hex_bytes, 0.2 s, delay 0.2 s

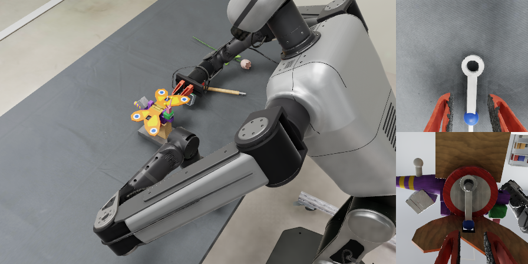R -74 872 960, -55 0 -83, 83 9 -55, 18. L 1 958 654, 18 98 10, -67 19 -72, 25. Camera 983, 0 74 67, 100 0 0

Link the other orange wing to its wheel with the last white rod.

800800800800800800CEF808804813800800800BC0
